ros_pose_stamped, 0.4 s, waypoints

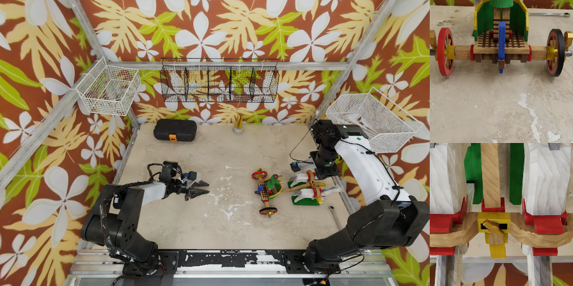R 283 -358 192, 0 -26 -96, 100 0 0, 44. L 264 100 88, 4 -95 -30, -100 -5 0, 29. Camera -50 65 799, 63 0 -78, 0 -100 0
right_pose: {position: {x: 0.2833, y: -0.3583, z: 0.1921}, orientation: {x: 0.701, y: 0.701, z: -0.095, w: 0.092}}
right_gripper: {position: 0.0439}
left_pose: {position: {x: 0.2640, y: 0.0996, z: 0.0883}, orientation: {x: 0.584, y: -0.558, z: 0.427, w: 0.407}}
left_gripper: {position: 0.0294}

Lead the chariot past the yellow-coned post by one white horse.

finished: true
